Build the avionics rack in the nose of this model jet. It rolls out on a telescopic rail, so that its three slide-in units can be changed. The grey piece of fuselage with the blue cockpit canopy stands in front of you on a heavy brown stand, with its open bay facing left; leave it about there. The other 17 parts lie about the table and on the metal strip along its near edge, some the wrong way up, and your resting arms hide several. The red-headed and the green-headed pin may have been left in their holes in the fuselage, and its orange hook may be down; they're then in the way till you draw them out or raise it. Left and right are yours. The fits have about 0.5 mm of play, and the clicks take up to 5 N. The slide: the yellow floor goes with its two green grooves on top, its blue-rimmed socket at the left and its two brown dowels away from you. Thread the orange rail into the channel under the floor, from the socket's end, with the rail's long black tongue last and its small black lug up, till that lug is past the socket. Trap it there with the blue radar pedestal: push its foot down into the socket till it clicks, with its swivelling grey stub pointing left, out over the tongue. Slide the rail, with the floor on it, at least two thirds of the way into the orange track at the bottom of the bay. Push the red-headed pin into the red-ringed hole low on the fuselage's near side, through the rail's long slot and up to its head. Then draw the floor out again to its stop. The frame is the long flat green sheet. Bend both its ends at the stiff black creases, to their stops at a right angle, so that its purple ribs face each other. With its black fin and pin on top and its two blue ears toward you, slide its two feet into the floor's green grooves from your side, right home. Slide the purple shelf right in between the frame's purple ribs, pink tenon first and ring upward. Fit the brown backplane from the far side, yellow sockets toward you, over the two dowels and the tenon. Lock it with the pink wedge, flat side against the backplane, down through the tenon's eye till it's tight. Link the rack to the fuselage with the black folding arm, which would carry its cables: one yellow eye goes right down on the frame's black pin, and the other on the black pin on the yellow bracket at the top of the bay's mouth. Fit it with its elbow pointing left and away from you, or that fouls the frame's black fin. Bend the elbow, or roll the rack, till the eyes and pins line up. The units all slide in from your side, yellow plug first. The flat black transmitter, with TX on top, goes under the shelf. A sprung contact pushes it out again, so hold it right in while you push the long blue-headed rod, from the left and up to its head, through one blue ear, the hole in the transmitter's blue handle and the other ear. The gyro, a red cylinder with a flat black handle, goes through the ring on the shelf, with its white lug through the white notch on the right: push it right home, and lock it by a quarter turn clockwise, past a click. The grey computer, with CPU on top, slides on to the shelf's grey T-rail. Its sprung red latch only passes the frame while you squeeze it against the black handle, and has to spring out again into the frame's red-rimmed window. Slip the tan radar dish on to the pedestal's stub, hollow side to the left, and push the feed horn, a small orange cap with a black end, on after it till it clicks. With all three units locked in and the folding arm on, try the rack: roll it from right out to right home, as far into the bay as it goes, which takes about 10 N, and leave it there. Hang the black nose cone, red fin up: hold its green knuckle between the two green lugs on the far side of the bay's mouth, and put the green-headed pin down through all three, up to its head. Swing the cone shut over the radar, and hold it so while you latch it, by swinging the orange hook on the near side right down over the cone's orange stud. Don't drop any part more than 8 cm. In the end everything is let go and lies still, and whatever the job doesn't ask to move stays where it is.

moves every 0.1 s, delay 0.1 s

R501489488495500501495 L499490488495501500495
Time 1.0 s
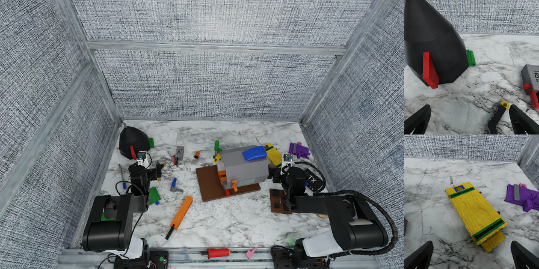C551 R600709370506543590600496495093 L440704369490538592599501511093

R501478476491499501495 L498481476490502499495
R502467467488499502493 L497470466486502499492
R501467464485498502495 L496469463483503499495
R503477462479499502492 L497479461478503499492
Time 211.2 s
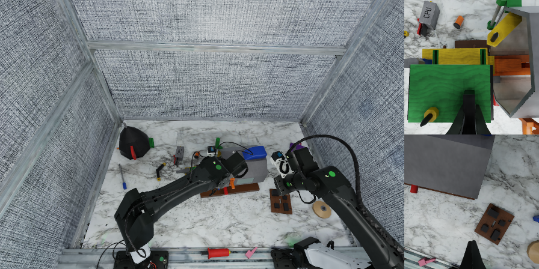C551 R578679332483591537594503534000 L515681342496586551599498512012

L500500511503499500490
L500500513503499499490
L500500512
L500500513
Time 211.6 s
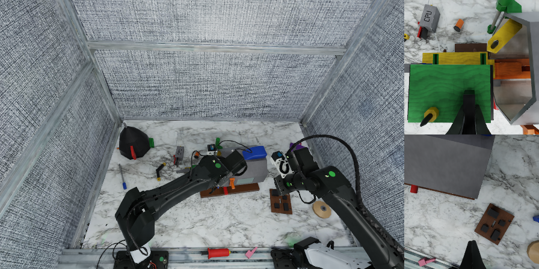C551 R578679332483591537594503534000 L515681343496586551599498512012

L499500515
L500500515
L500500516
L500500517503499499490
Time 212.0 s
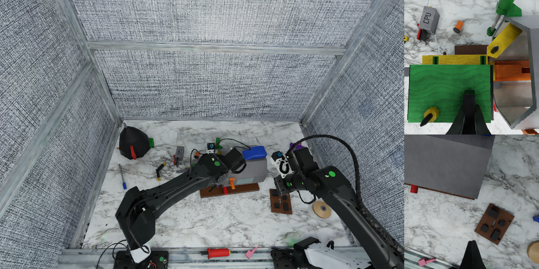C551 R578679332483591537594503534000 L515681345496586551599498512012

L500500516503499499490
L500500517503499499490
L499500518504499500490
L500500519504499500490
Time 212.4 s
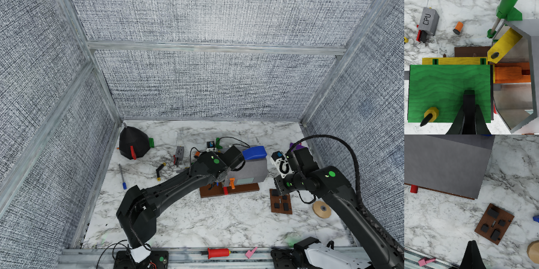C551 R578679332483591537594503534000 L514681347496586550599497512012

L499499519505498500490
L499498519506498499490
L499497518506498499490
L499496518506497499490
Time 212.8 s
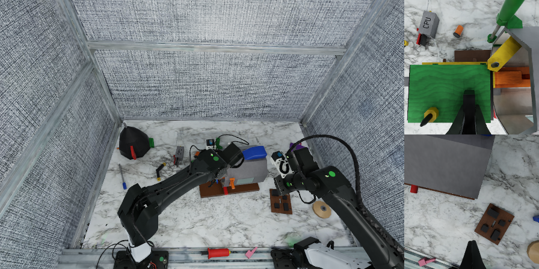C551 R578679332483591537594503534000 L514681349496586551599497512012

L499495519507497498490
L499494521508496498490
L498494522509496498490
L498492523509496498490
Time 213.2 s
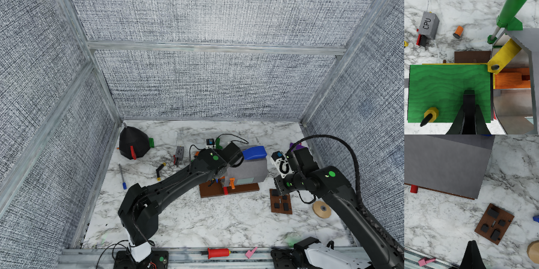C551 R578679332483591537594503534000 L514681350496586551599497512012

L498493523509496498490
L499493523509496498490
L499493523509496498490
L499493522509495498490
L499493522509496498490
L499493522509496498490
L499493521509496498490
L499493521509496498490
L499493521509496498490
L499494518509496498490
L500494514508496498490
L500495513508497499490
L500496510508497499490
L500497507507497499490
L501497506507497499490
L501498504507498499490
L501499501506498500490
L501499500505498500490
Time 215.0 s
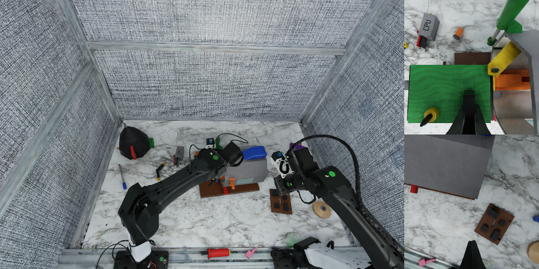C551 R578679332483591537594503534000 L514681350496585552599497512012

L501500497504499500490
L501501495504499500490
L501501494504499500490
L501501495503499499490
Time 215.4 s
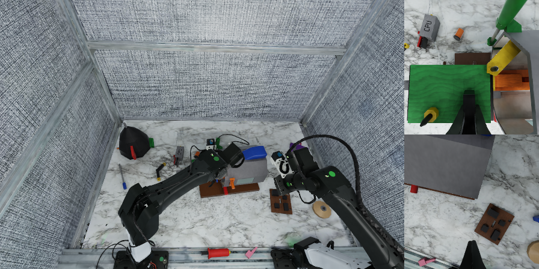C551 R578679332483591537594503534000 L514681350495585553599498512012

L501501495
L500501499
L500501502
L500500503
L499500506503499499490
L499499509503499499490
L499499508503499499490
L499498510504498498490
L499497512505498498490
L498496514506497498490
L498495517506497498490
L498494518507496497490
L498493520508496497490
L498492521509495497490
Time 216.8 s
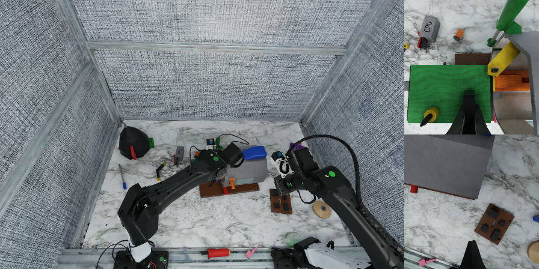C551 R578679332483591537594503534000 L514681351496585553599498512012

L497491523510495497490
L497490524510494497490
L497489525511494497490
L498489523511494497490
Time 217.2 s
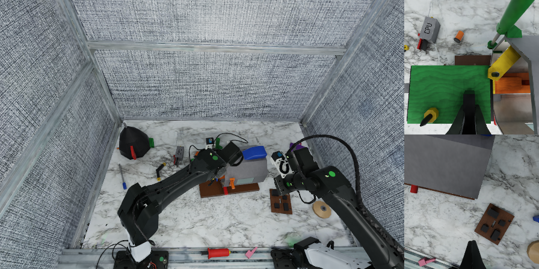C551 R578679332483591537594503534000 L514681352496584554599497513012

L498489522510494497490
L498489522510494497490
L498489522510494497490
L498489521510495497490
L498489521510495497490
L498489521510495497490
L498489521510494497490
L499495510505497498490
L501499501501500499490
L501500500
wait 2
L500500501501500499517
L500500501501500499517
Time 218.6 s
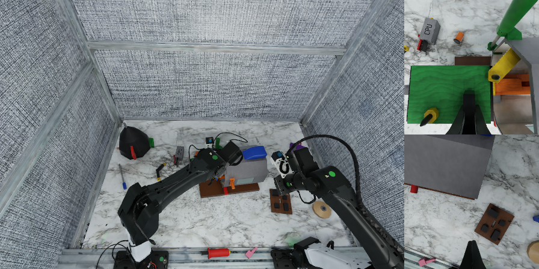C551 R578679332483591537594503534000 L514681352496584554599497513012

L500500500501500499514
L499503495
L498504492497501502500
L498503492497501502500
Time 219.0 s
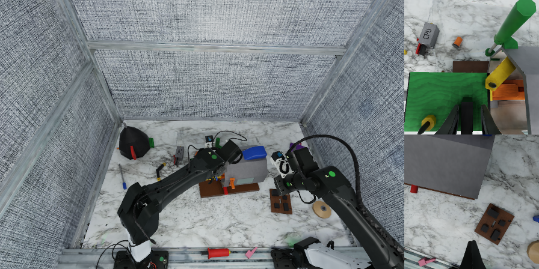C551 R578679332483591537594503534000 L514681355497582556599494514027

L498493487497501502500
L498485483
L500475480
L502466480
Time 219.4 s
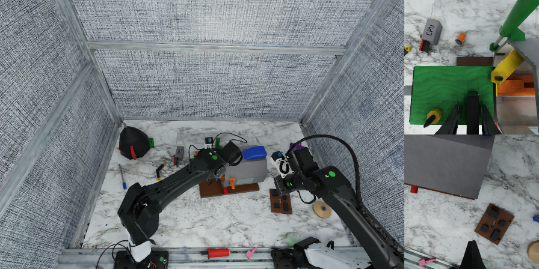C551 R578679332483591537594503534000 L513680351494584553599499513027

L501471486501499497500
L497480491501498498500
L496488495
L498491497
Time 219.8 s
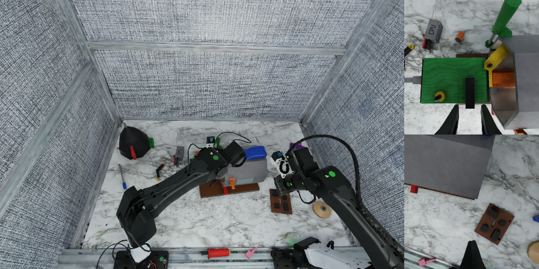C551 R578679332483591537594503534000 L514675348495584554599498512027

L500491498
L501490499
L501491499
L501494499
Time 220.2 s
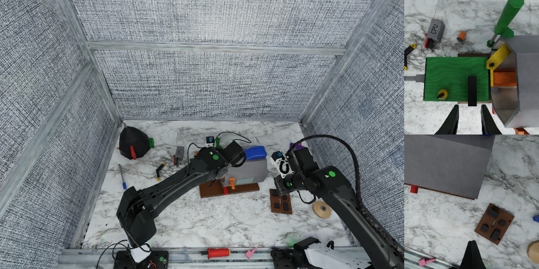C551 R578679332483591537594503534000 L514673348495584554599497514027

L500497499
L500498500
hold
hold
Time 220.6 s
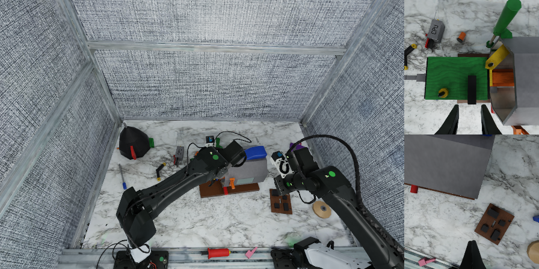C551 R578679332483591537594503534000 L514673348495584554599497514027

hold
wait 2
R519512517504506500514
R537524534507512500508
R552535548509517499509
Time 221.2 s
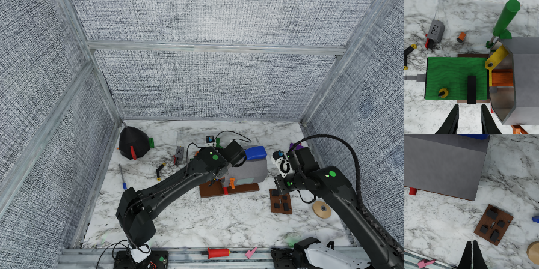C551 R581680334485591539595503530006 L514673348495584554599496514027

R553537554511516499500
R551534559514515499509
R551532562516515499506
R552530563517516499509
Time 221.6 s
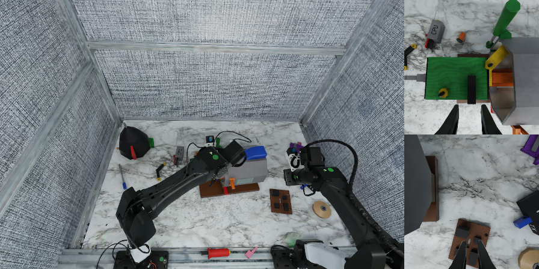C551 R599693348496589546600501507016 L514673348495584554599496514027

R553529564518516499506
R554528564519517498510
R555526564519518498507
R557525563519520498509
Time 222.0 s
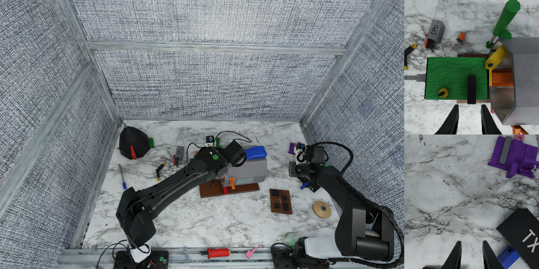C551 R616707366506583555599500489027 L514673348495584554599496514027

R559523563519521498506
R554511558519519497500
R546501552519516496500
R531491535515511497500
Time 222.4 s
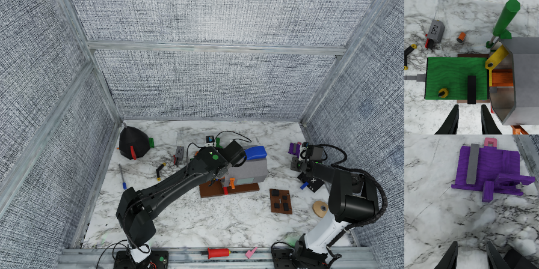C551 R630720381516578560596502472035 L514673348495584554599496514027

R519488522511507497500
R512488512508505498500
R509491507506504498500
R508493505504504499500
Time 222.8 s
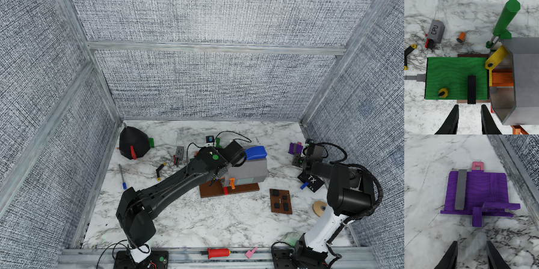C551 R635719387520573565594503467035 L514673348495584554599496514027

R507494504504504499500
R506496503503503499500
R505497502
R503499501
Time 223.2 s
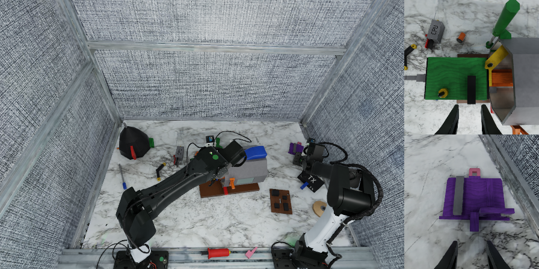C551 R636718388522571567594503465035 L514673348496584554599496514027

hold
hold
R499502499
R499502499
R499502499
R499502499
R499502499
R499502499
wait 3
R501506503
R502510507
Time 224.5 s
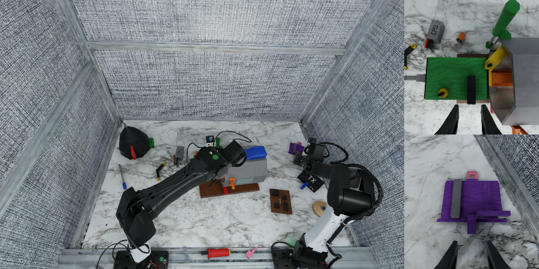C551 R637718389523570567593503464035 L514673348496584554599496514027

R502509508
R503504510
R504497512
R505496514503500499500
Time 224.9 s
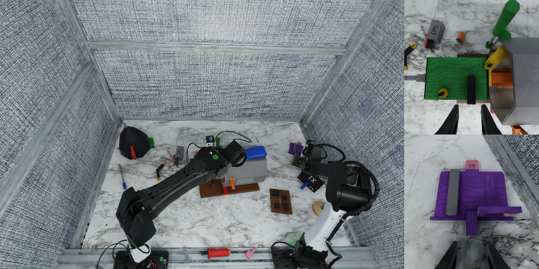C551 R637723389523572565593503464035 L514673348496584554599496514027

R504497511
R504499510
R504499509
R505500511
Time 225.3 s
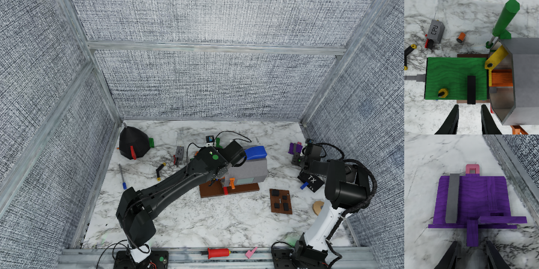C551 R637724391523572566593503464035 L514673348496584554599496514027

R504498509
R503498506
R502498503
R502498503501500500465
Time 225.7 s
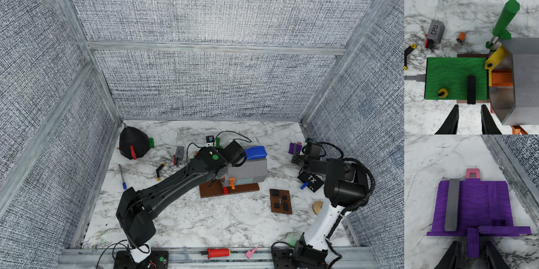C551 R638724393523571567593503464035 L514673348496584554599496514027

R502498503501500500465
R502499502500500500486
R501499501500500500489
R500499501500500500489
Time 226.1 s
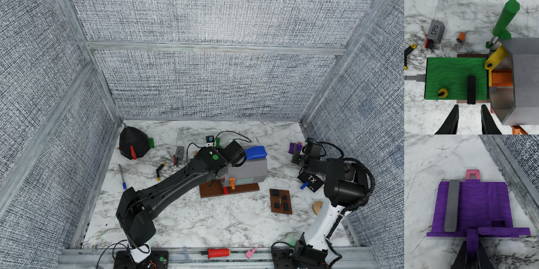C551 R639724394523570567593503464012 L514673348496584554599496514027

R500499500500500500489
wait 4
R500494500 L485496500498502501500
R500489500 L471492501497503502500
R499484500 L459490500495504503500
R499483500 L464495497494504504500
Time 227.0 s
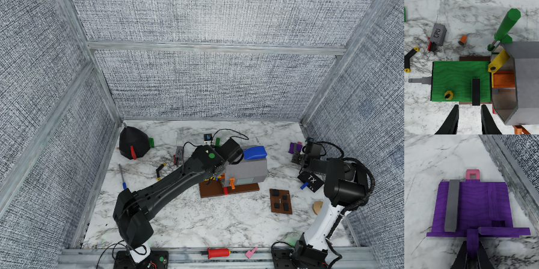C551 R639724394523571566593503464012 L508668349496583556599495514027

R498477499 L465502494491506505500
R496470498 L465507493489507506500
R494464499502499499490 L459507494488508506500
R495465501503499499490 L467506493490506505500
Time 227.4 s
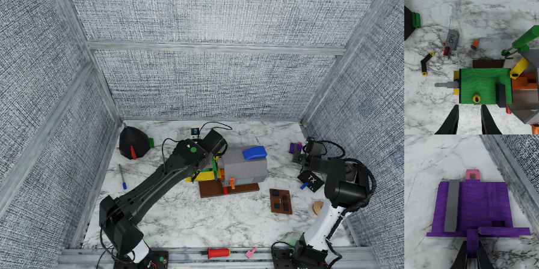C551 R638722393523573565593503464012 L497665350495585553599498512027

R488462499503498499490 L468505492491508503500
R480461495502497499490 L467507492491509503500
R474458492501497499490 L460507493490510502500
R476463494501497499490 L469507494492508502500
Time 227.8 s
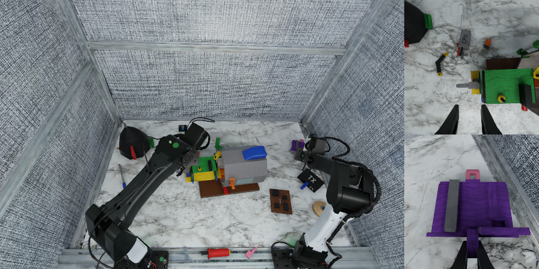C551 R637713392522572565593503465012 L485663351495587550600501509027

R476465493500497499490 L472507494492510501500
R477466491 L471510495492511500500
R473462489500498499490 L465510496491511499500
R477465492 L473510495493509499500
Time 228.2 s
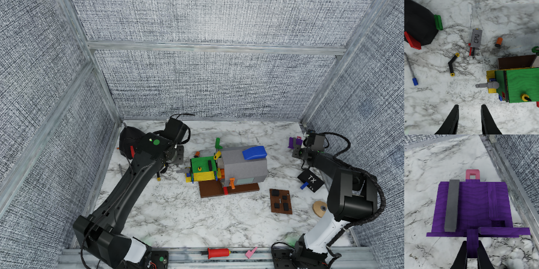C551 R630705390520573565595502468012 L472661351496588547600502505027

R478463492501498499490 L476508495494511498500
R479463491 L474509496493513497500
R474461489500498500490 L466509498493512497500
R478466491 L476509498494511497500
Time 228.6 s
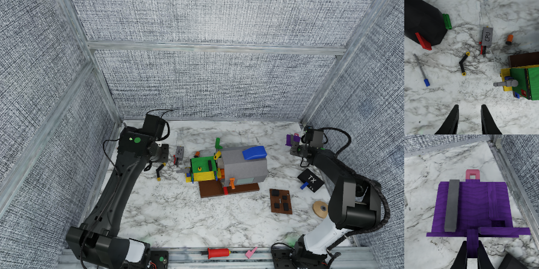C551 R623697389518574565596502471012 L460661351498590544600502501027

R477464489500499500490 L495508497496511497500
R476463487499499499490 L507507497497509497500
R472461486499498499490 L509506497497507497500
R470456485500498499490 L508506497497505497500
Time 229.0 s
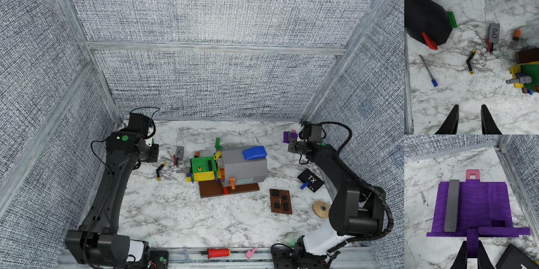C551 R615686387516574565597501475012 L454661351500591542600502495027

R472456483500498500490 L507506498497504497500
R473459482 L507506498498503497500
R472463479499498500490 L505506499498502497500
R470465477498498500490 L503505499
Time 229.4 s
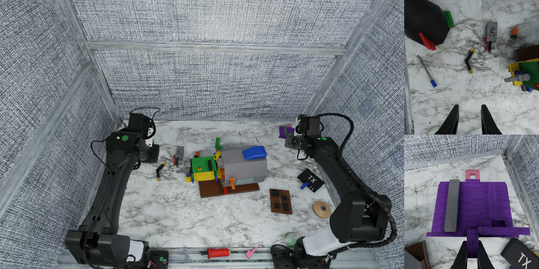C551 R607676385513574566598501479012 L454661351502591542600501493027

R470466477498498499490 L502505499
R469468474499498500490 L501504500
R469471471500498500490 L500503500
R470474469500498500490
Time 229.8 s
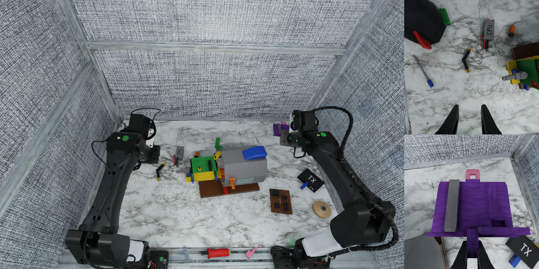C551 R596667380510575565599501484012 L455662350504591540600499492027

R470477468501498500490
R469479468502498501490
R470482468502498501490
R470486466503498501490
